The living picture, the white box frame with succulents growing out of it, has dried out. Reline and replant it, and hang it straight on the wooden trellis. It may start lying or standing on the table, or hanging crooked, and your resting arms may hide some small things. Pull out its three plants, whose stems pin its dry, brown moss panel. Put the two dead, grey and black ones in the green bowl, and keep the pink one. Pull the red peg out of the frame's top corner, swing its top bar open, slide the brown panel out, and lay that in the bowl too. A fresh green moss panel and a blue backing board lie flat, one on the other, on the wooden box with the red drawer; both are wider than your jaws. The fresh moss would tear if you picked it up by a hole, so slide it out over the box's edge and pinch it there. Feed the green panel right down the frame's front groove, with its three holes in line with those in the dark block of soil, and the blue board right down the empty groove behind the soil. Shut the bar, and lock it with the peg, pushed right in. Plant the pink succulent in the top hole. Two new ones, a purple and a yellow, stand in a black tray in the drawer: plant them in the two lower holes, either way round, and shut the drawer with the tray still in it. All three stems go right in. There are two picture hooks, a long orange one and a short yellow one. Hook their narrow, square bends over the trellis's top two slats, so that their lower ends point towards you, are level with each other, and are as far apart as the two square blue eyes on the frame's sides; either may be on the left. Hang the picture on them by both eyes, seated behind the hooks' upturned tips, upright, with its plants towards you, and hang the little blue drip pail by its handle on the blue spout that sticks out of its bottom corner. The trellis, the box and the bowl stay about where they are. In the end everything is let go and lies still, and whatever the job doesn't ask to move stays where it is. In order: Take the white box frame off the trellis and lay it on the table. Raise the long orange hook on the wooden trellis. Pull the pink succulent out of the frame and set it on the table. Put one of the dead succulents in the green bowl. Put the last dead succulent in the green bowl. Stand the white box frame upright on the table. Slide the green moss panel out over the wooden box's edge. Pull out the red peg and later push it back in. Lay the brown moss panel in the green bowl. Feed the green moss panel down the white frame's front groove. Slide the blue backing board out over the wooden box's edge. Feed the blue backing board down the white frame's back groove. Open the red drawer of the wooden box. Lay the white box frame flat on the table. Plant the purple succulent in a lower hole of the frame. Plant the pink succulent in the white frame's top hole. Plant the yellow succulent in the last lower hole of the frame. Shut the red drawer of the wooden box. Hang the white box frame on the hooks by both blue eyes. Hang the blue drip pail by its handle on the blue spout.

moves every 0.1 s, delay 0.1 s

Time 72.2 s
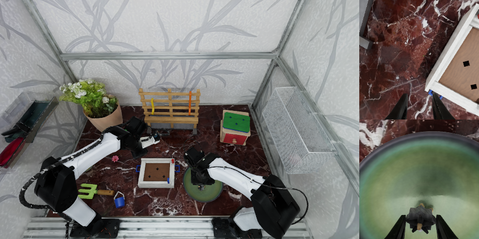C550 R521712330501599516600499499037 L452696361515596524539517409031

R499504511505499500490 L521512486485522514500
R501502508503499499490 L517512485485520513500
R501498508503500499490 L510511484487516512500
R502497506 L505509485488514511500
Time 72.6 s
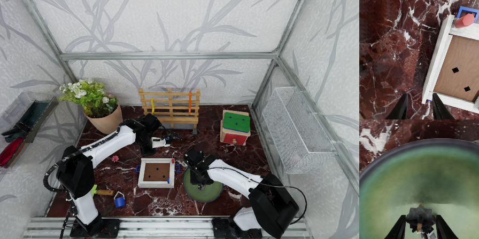C550 R520713331499598519600501499037 L460698361510599513519511402031

R503497505 L503508487489512510500
R503498505 L503508488490510509500
R503498505 L501508488491508508500
R502498504 L500508487491508508500
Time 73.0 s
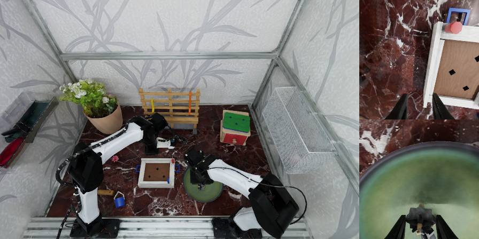C550 R521713332500598519600500499037 L464699361506599508509507401031

R501497503 L501508488491508508500
R499497503 L500507489492506507500
R499497502 L499508489492505507500
R499497502 L498507488493505507500
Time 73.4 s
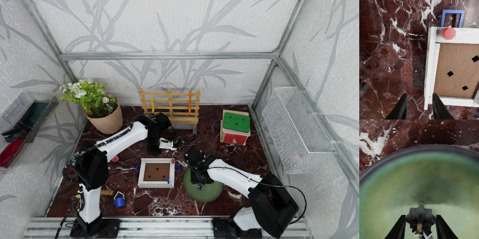C550 R521713332501598520600499499037 L466699360503600505502505400031

R499497501 L497506490493504506500
L496506490494503505500
L495506490494502505500
L495506490494501505500
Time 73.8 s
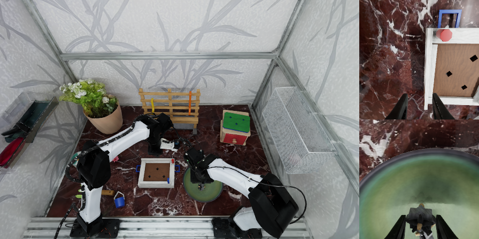C550 R521713333501598520600499499037 L466699360502600504500504400031

L495506490494501505500
L495506490494501504500
L495506491495501504500
L496503494497501502500
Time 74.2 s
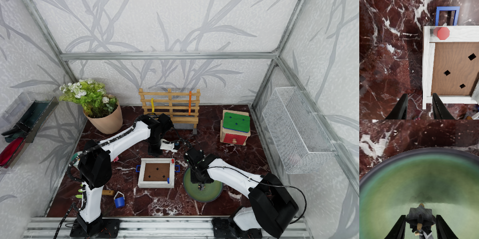C550 R521713333501598520600499499037 L465700358499600500500500400031

L498501496
hold
hold
hold
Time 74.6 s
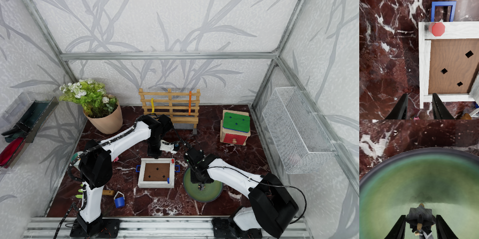C550 R521713333501598520600499499037 L465700358499600499499499400031

hold
R499500500500500500519 L500507499
R499500500500500500519 L500514498
R499500500500500500518 L500521498501500499500
L502524499
R500490498 L503521502503499497500
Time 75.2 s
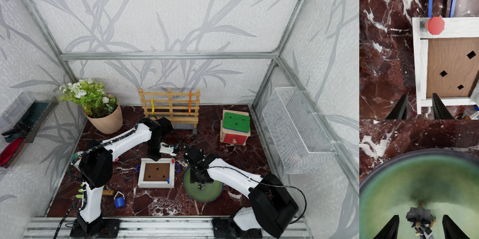C550 R521712333501598520600499499055 L464706356497600497499497400031

R499480498500499500500 L505516505504499496500
R499471497 L505510506504499497500
R500470497 L505506506503499497500
R503474494 L504503505503499497500
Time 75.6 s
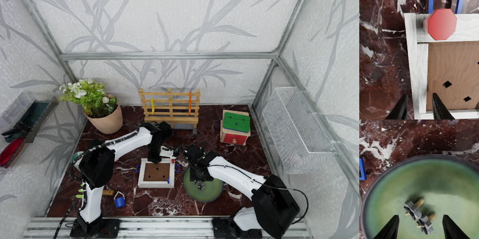C550 R520705334500598521600500499055 L464711356498600499498499400031

R504480492 L502504503
R504484492 L501504502
R503488493 L502502502
R502489494 L502501502
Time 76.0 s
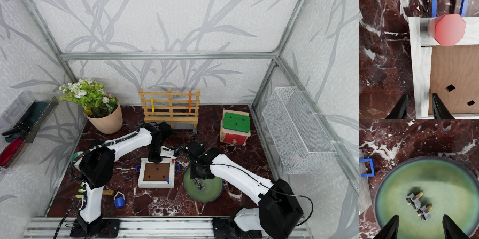C550 R521700333501598520600499499055 L465712357499600500498500400031

R501490495
R500489496
R499488497
R500488497
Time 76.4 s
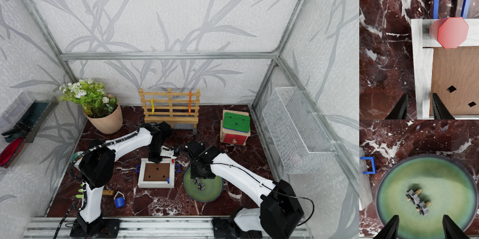C550 R521697332501598520600499499055 L465712357499600500498500400031

R500491497
R500494497
R500497497
R500497498
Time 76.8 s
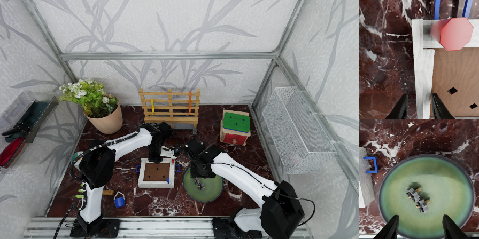C550 R521696332502598519600498500055 L465712357500600501499501400031

R499497498
R499497499
hold
hold
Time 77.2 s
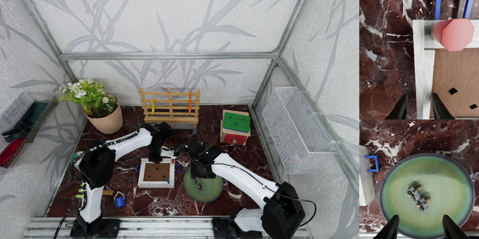C550 R521695332501598520600499500055 L465712357500600501499501400031

hold
hold
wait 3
R507498510501501500467 L499498500500500500470
R513496519502501500467 L499499500500500500470
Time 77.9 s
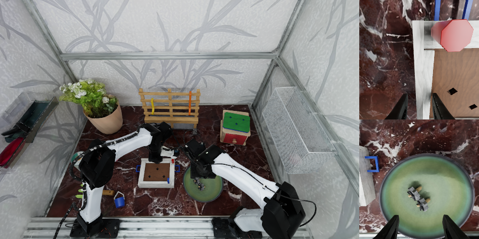C550 R521695332501598520600499500040 L465712357500600500499500400012

R519494530503501499482 L500499500500500500489
R523494537504501499500 L500499499500501500494
R522495541504499499500 L500499499500501500494
R515500531503497498500 L499499500500500500494
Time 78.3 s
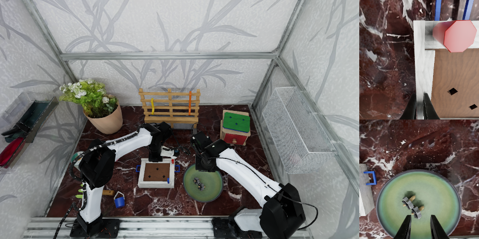C550 R528691341502597525600500494023 L465712357500600501499501400007

R515500532503497498500
R516499534503497498500
R520497542504498499500
R517499535504498499500
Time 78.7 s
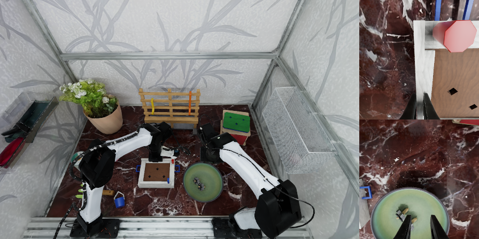C550 R535689353504596529600498492023 L465712357500600501499501400007

R516500534504497500500 L500493499
R516500535504497500500 L500487500
R519498543504498500500 L500481500
R515500536503498500500 L500480500
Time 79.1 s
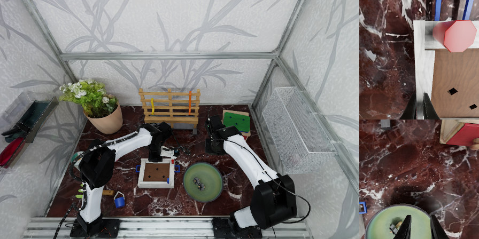C550 R541687361505595532600498491023 L464712356499600500499500400007

R514500536504497501500 L501473503505502498494
R515501536504497501500 L502467505509503496494
R520500542504498501500 L502463506512504495494
R515501536504498501500 L501470505511504497494
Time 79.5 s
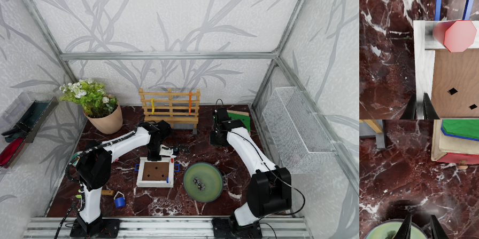C550 R547685372506593536599497489023 L464704357503600506498506400007

R515502536504498501500 L501477504512504497494
R516502537504498501500 L502482506513505497494
R521501544505499501500 L502481507515506496494
R517503537504498501500 L504480510514505495494
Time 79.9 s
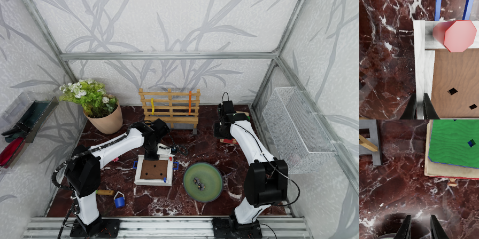C550 R553683383508591540599497487023 L462699355504599514494514401007

R516504536504498501500 L506478513517505494494
R517504538504498501500 L507478514518505494494
R521503545505499501500 L507477513519505493494
R518505537504499501500 L508479514517505494494
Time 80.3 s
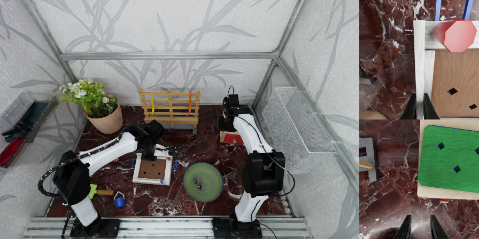C550 R558682391508590543599498486023 L462696355508597524490525404007

R518506536504498501500 L509477516518505493494
R518506538504498501500 L510477518519505493494
R523505545505499501500 L509476517521505492494
R519507536504499501500 L510477517519504493494
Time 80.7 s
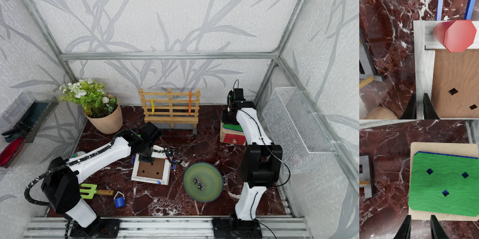C550 R566680403510587548599498484023 L461693356514593535486537408007

R519510535503499501500 L511475518520504492494
R519510537503498501500 L512474520521504491494
R523510544505499501500 L512473520523505491494
R520513533 L512473520520504492494
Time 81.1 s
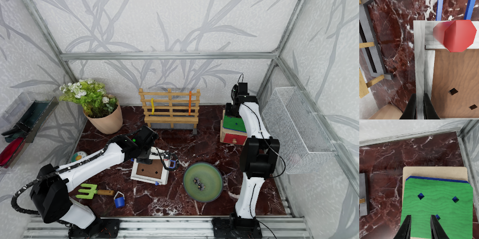C550 R571679413511584552599498483023 L460691356519588543484546413007

R520519530501499501500 L513470523523504490494
R520521534502498501500 L512468525527505488494
R516520531502498501500 L511470523525504489494
R516525526501498501500 L512467525528505488494
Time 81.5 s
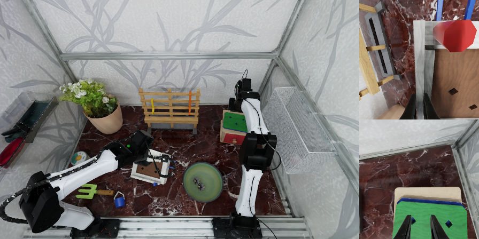C550 R577681423512583555598498481023 L459690356526580553481558421007

R514525522 L514463528532506486494
R512522521501498501500 L514463528535507484494
R511521519 L513460528537507484494
R508520512 L514456531539507482494
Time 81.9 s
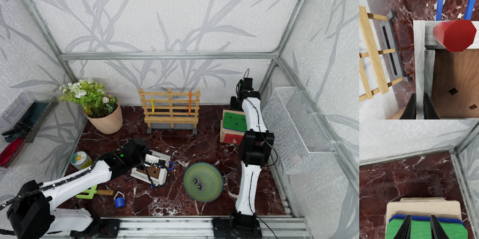C550 R579683427512582556598498481023 L459691356535569563478571434008

R506517509 L514457532540507481494
R505516506 L514461530539508481494
R504516505 L513464527538508481494
R504516505 L512467523537509482494
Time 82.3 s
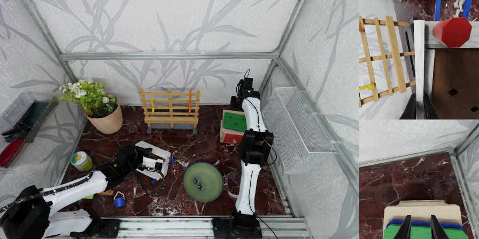C550 R580683429513581557598498481023 L459689360547545576482589458008

R504518505 L510470520537509482494
R504516504 L509477516534509483494
R503510504 L507482512530508484494
R501502504 L506482508523506487494
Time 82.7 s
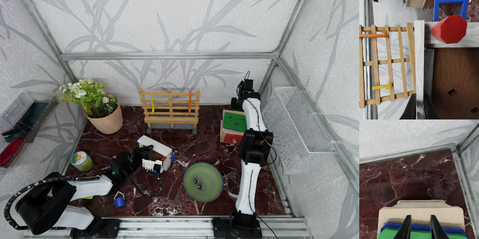C550 R581688429511583554598499482023 L461689365557519580491598484007

R499498503 L504486504516504491494
R499498502 L502490503511502493494
L502492503510501494494
L501495504509500495494
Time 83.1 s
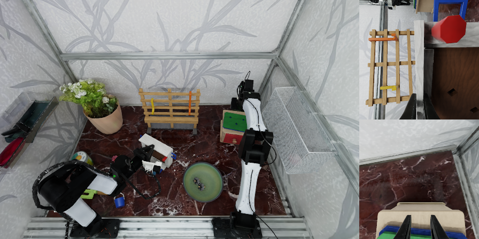C550 R581688430510582556599499483023 L462690365561509579495600492007

L501496503507500496494
L500498503506500497494
L499501503505499497494
L499503503504499498494
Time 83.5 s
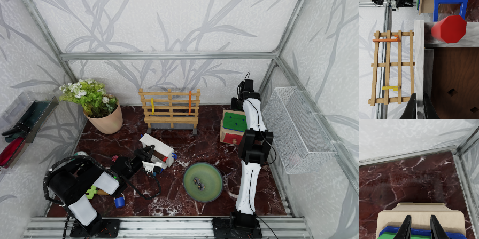C550 R581688430510582556599499483023 L462690365561504579498600496007

L499502503503499498494
L499502503
L499502503
L499502504
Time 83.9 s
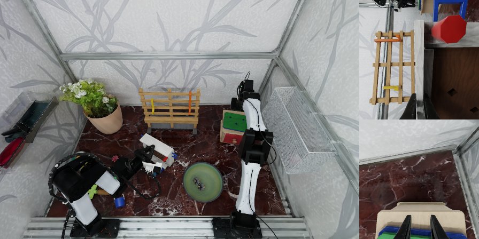C550 R581688430510582556599499483023 L462690365561503579498600497007

R500498499 L499502504
L499502504
R500498499 L499501503
R500498500 L499501503
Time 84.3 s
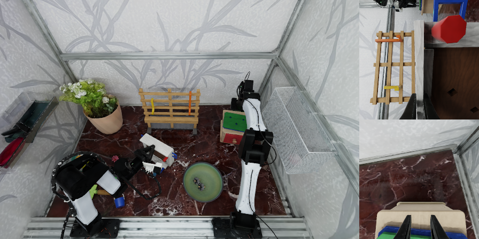C550 R581689430510582556599499483022 L462690365562502579499600498007

R500497500 L499501503
R500497500 L499501503
R500497500 L499501503
R500497500 L499501502
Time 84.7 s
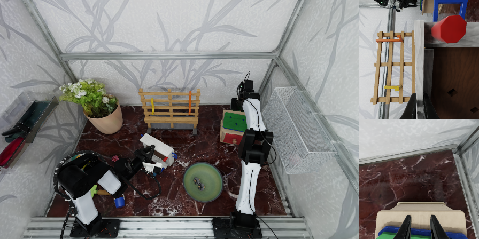C550 R581689430510582556599499483022 L462691365562501579499600499007

R500497500 L500501502
R500497500
R500498500
R500498500
R500497500
R500497500
R500502497 L499501500500499500524
R499505495 L499501500500500500524
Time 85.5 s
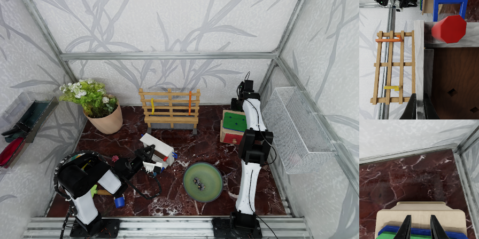C550 R581690429510583555599499483022 L462691366561502579499600498021

R498510491 L499500500500500500518
R498508491 L500496499
R498499490504500499500 L498494493
R498495488504500500500 L494493488
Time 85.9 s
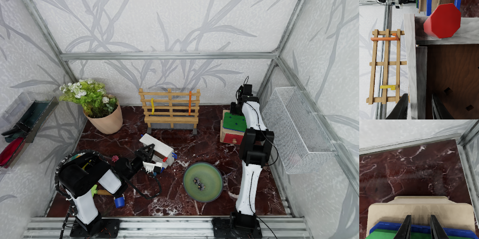C550 R581694425510584553599499483022 L462693366561504579498600497030

R496495483502500500500 L491493484
R494495481500500500500 L489491481503501498500
R493495478499500500500 L490490484503501498500
R494495477498500500500 L492490486504501498500
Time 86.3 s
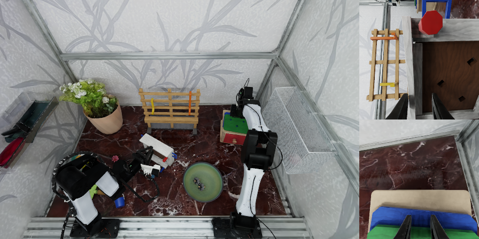C550 R580693419510584553599499483022 L459693362560506580497600495030

R494496476 L496490488501501495500
R494497475498500501500 L500491487499501493500
R494496476 L502491484493501488500
R494494478499500500500 L502492482488500484500
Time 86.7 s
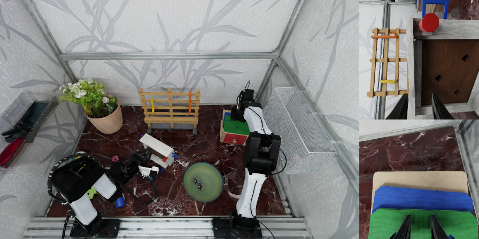C550 R578692412509586551599499483022 L458693360560507580500600492030

R495488485501500500500 L503493480484500481500
R496484490503500500500 L502498480481499480500
R496488494 L501504481478499481500
R496495495 L501507481476498481500
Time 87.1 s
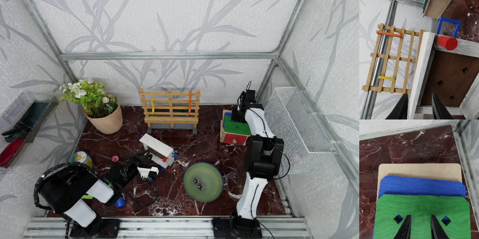C550 R578688409510585553599499483022 L459691355561507579517596478030

R497500496 L501506482476498481500
R497503496 L502508482476497481500
R496503496 L501510482475497482500
R497503497 L501511483475496483500
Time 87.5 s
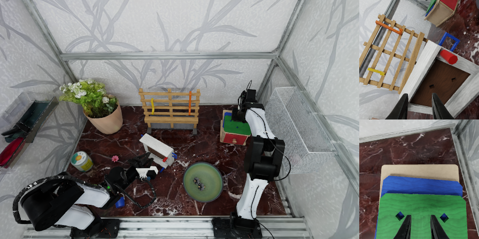C550 R578688408510585552599499483022 L461690350561513578537583458030

R497501498 L501510484475495483500
R497497500 L503510485475495483500
R498496501 L504509487475494483500
R499497502 L506506489476494482500
